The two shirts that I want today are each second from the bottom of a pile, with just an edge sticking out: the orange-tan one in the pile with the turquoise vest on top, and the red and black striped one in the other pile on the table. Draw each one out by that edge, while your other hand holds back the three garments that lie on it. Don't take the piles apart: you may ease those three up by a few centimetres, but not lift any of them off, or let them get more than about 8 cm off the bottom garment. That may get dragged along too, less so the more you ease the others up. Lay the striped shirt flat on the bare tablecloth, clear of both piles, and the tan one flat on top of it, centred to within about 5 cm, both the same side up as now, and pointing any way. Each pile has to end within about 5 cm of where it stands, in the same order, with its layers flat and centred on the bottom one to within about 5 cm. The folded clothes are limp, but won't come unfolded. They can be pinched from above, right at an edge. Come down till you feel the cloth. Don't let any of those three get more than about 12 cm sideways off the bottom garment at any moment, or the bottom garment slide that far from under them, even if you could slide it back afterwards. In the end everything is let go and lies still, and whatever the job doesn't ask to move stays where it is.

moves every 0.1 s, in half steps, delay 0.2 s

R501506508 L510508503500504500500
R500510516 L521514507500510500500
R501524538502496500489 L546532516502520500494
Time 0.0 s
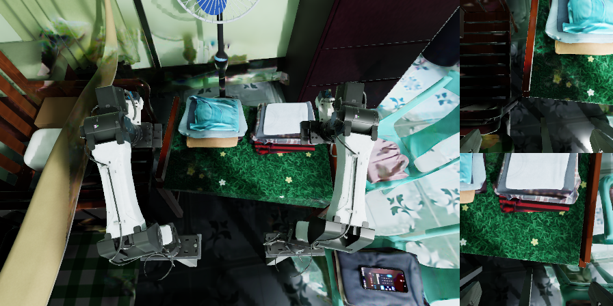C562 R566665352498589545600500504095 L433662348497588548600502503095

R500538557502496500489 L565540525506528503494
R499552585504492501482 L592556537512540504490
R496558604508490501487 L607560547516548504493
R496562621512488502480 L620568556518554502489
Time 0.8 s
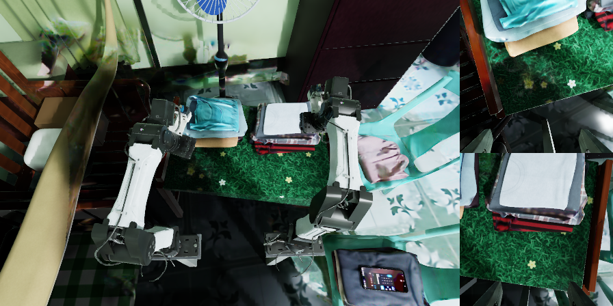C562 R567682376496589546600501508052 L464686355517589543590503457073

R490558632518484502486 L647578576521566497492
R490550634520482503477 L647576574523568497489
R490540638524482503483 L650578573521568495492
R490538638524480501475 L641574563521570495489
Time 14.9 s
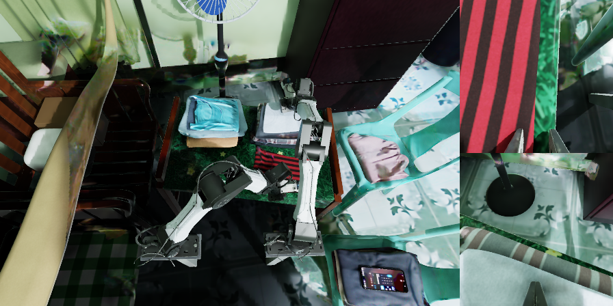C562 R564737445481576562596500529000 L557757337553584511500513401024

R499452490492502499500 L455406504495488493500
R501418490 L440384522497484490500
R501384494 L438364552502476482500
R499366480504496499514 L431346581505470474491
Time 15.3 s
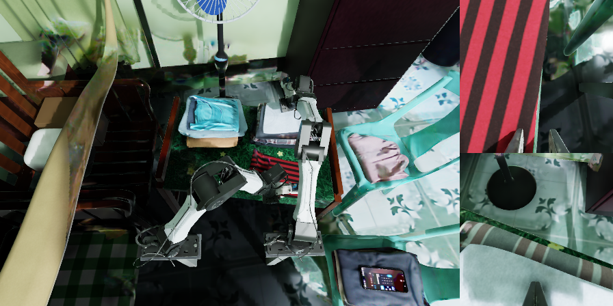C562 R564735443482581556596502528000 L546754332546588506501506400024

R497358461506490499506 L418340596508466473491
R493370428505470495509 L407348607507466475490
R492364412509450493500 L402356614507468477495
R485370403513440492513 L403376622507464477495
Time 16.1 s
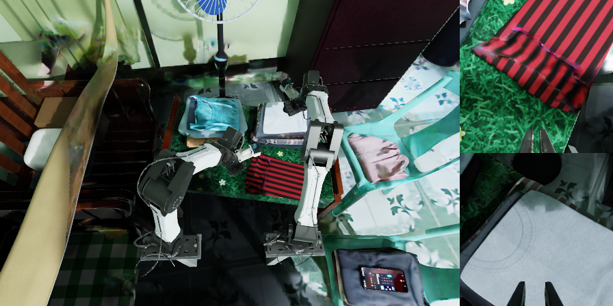C562 R561720418471587539583503556023 L508729361547586519538500408008

R411442415521426495500 L418408671515458476500
R381452425525422495505 L420430671513458478493
R364460433527420498500 L422438675513458480493
R354468446528420500505 L433446683517462480500
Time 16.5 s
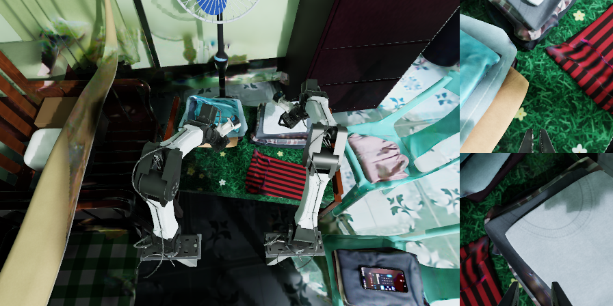C562 R550722402462589526561502580031 L493721385547582532557499418000

R353472456528422500500 L440452688521464481500
R353476468528434502500 L453466687522466483500
R354478474526444503500 L459474686522466483500
R355486484524460505500 L467474669522468485500
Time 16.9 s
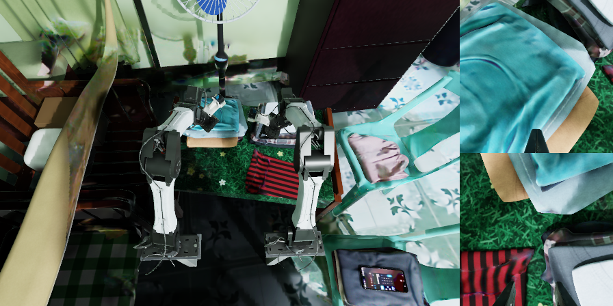C562 R526727391457589512525499597036 L481724411544580541570498428000

R357494495522472505500 L470468651522470485500
R364508504518482504500 L475456614520474489500
R369520511514490504500 L478446590519478491500
R391514518512496504500 L480446560515480492500
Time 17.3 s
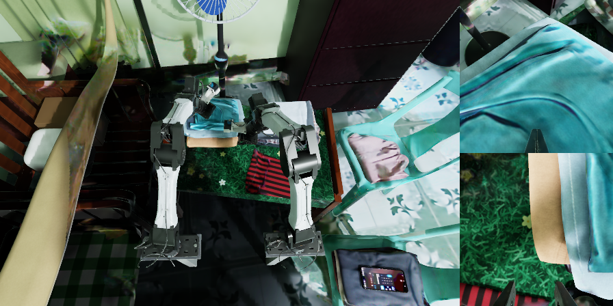C562 R502730386454589508503493600036 L479730432543577548576497435000

R403496527513498506500 L482444546515484492500
R430474537517500508500 L482444540517486494500
R448464539517502508500 L482444540517486494500
R469460532513504508500 L482444540517486494500
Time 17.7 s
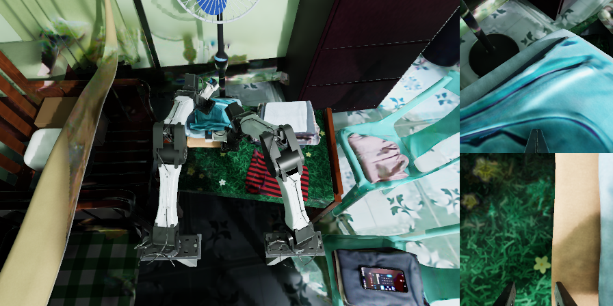C562 R487739383456590504497494600036 L478730434543576548578496437000

R480460530511504508500 L482444540517486494500
R484460526511502508500 L485448536517490496500
R487460524511502508500 L492458529515494496500
R487460524511502508500 L499470520512496498500
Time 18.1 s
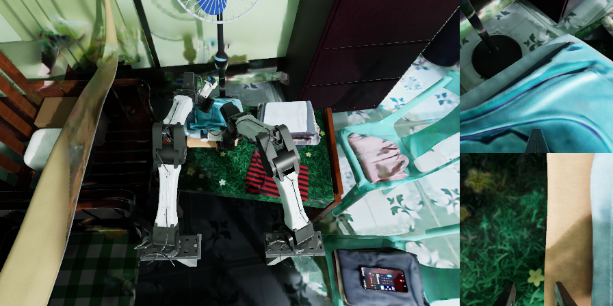C562 R485739385456589506498493600036 L476727437541575552581497441000

R487460522511502508500 L505480511508500499500
R487464520509500507500 L505488505
R490468515507500505500 L504490499
R493474509505500505500 L504492497
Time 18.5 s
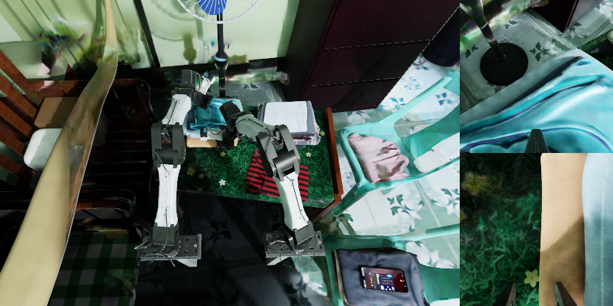C562 R484738386455589508499490600036 L475724440541572556582498442000

R498482502 L504494497
R498486500 L504494497
R498486500 L504494497
R498488498 L503494496
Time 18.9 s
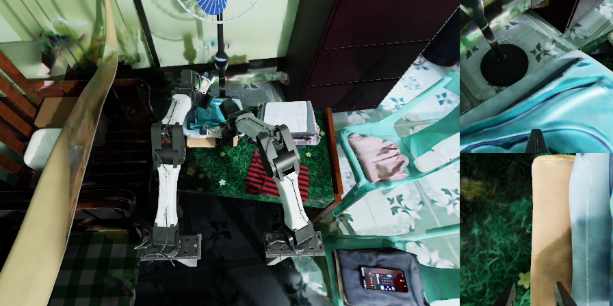C562 R483736388454588510499489599036 L475724440541572556582499442000

R498488498 L501494496
R500494498 L501496496
L500494498
R501506496 L500490500
R501508496 L500488500
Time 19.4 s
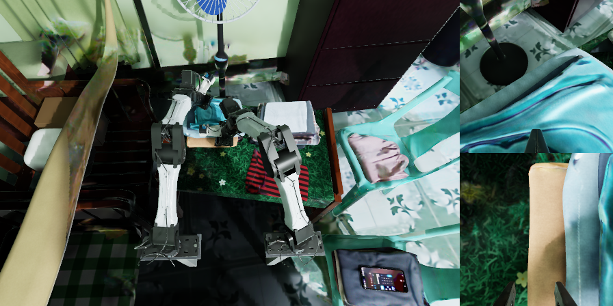C562 R483734388453587511500487599036 L475725439541572556582498442000

R503508496 L502488500
R503508496 L502490500
R503508496
R502506498
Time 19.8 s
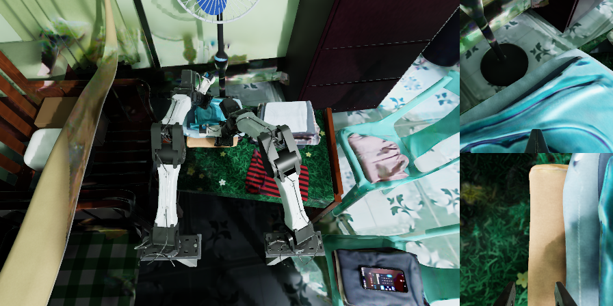C562 R483734388453587511499487599036 L475723440541572556582499442000

R500504500
hold
R500504500
R496508499 L502508502
R492510499 L501514504
R490512499 L501518506
R486518498498502498500 L503522506
R484520498 L503528508
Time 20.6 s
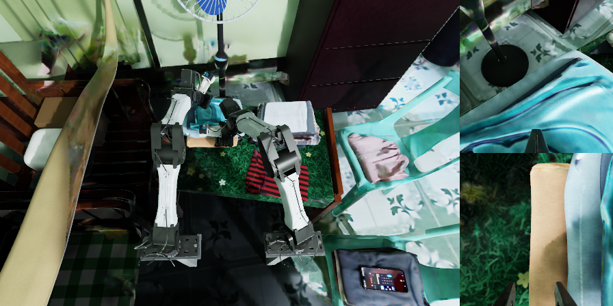C562 R482734388453587511500487599036 L475723440541572557582499442000

R484524498 L505530511
R488528500498504498500 L504536513
R490532503 L506542515
R492536503 L506550513
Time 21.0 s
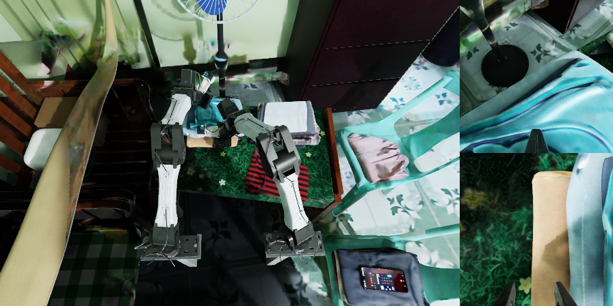C562 R480734387452587511500487599036 L475723440541571557582499442000

R494544499497504496500 L505554511
R496548497497502494500 L505556507
R498546498497502494500 L505552505
R500548498497502494500 L505548505
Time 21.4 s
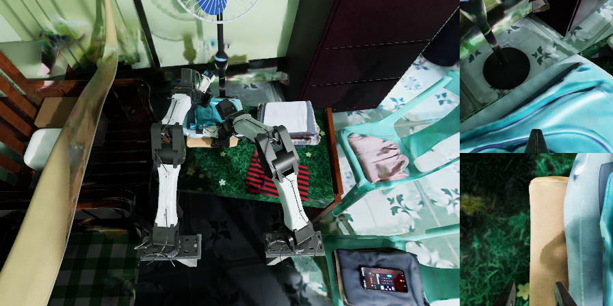C562 R478735388451586512501487599036 L475723441541570558582500442000

R502548498497502494500 L505546505
R504548499497502494500 L504542503
R504550499497502494500 L504528501
R504550497499502494500 L502508502
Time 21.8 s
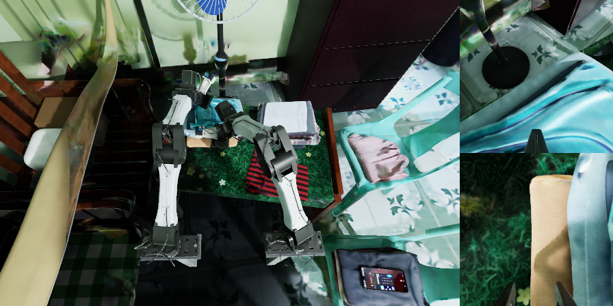C562 R478737388451586512501487599036 L476728441541571557581499442000

R504548497499502494500 L499494504
R504548499499502494500 L499490504
R502546500499502494500 L498496502
R502546500499502494500
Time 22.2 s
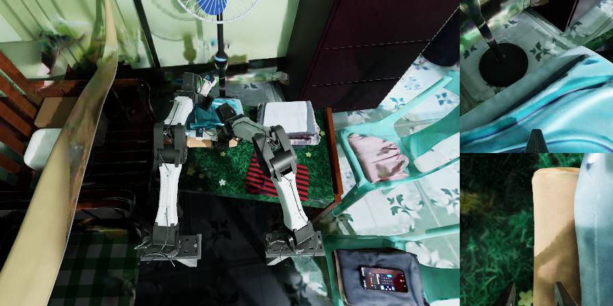C562 R478740387451586512502487599036 L476729442541572556581499442000

R504548499497502494500
R504550497497502494500
R504548497497502494500
R504544497497502494500
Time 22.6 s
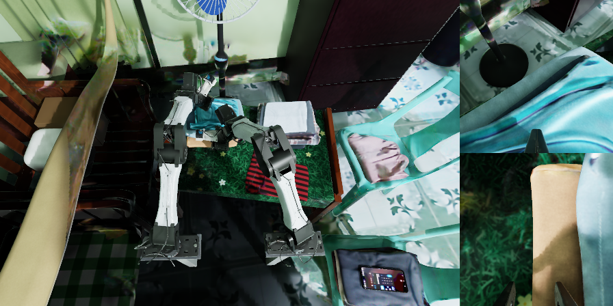C562 R478742388451586513502487599036 L476729442541572556581499442000

R505542495497502494500
R507540495495500491500
R507540493495500491500
R507540493495500491500
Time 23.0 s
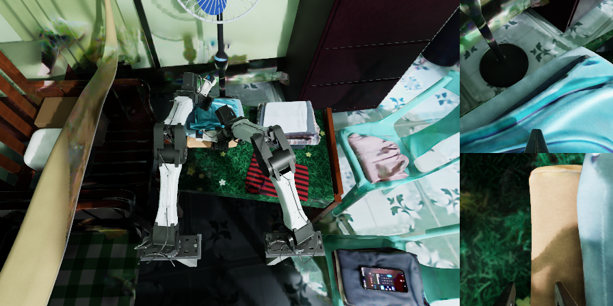C562 R478743388450586513502486599036 L476729442541572556581499442000

R507538493495500491500
R500500500500500500500 L500500500
R500500500
R502492502
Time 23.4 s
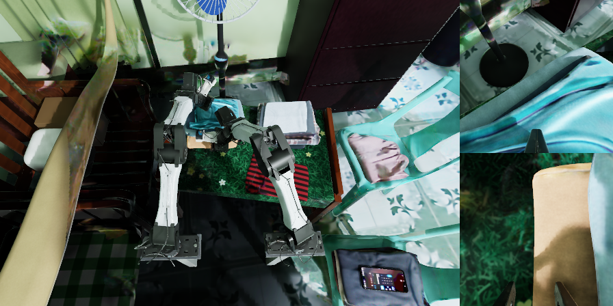C562 R477745387451586512501487599036 L476729442541572556581499442000

R502492502
R502492502
R503496506500502498500 L500518500
R505500509499502494500 L500534500
R505500509499502494464 L500546500
R505500509499502494464 L499562496
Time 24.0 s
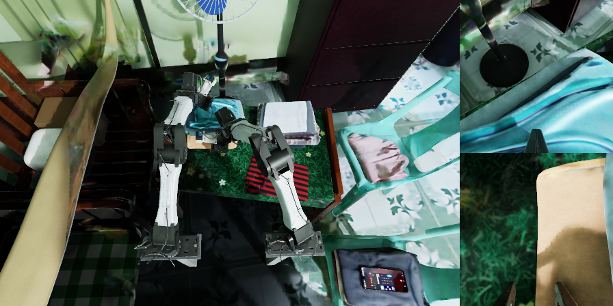C562 R477745387451586512501487599036 L476729442541571557581500442000

R503500504499502496486 L499564494
R503496506500502498492 L499564494
R503496506500502498492 L499560490494500501500
R503496506500502498492 L498558486490500501500
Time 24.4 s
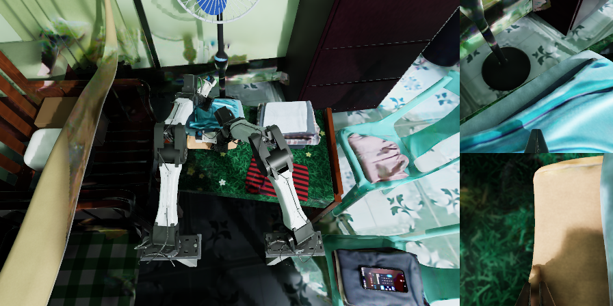C562 R477746388452587511502488599009 L476731443541569560581501442000

R503498506 L498558482488500500500
R503498504 L498556482488500500500
R503498504 L498556482488500500500
R503498504 L498556482488500500500
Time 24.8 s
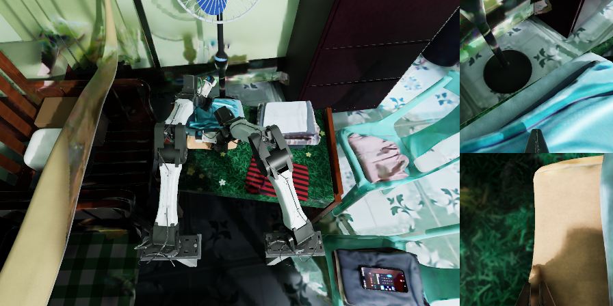C562 R477746388452587511502489599009 L476731444541568561581502442000

R501498504 L499554480486500502500
R501496504 L499552480486500502500
R500498502 L499550480486500502500
R500498502 L497546479486500502500
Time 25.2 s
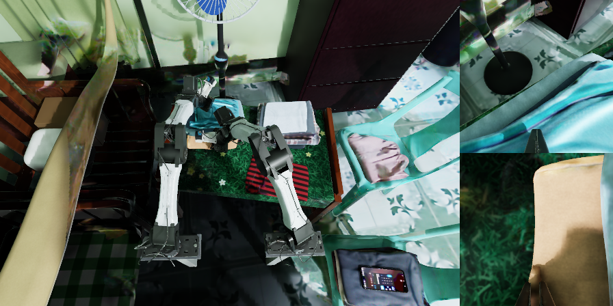C562 R477746388452587511502489599009 L477732445542567561581503442000

L497546477486500502500
L497546477486500502500
L497546477484500502500
L497544477484500502500
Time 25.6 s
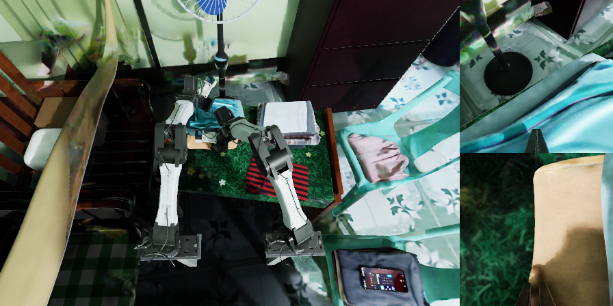C562 R477746388453587511502489599009 L477732445542566562581503442000

L497544475484500502500
R499494494 L498550473484500502500
R500492488 L498554471484500502500
R500486468 L498554471484500502500
R501478450 L496552471481498504500
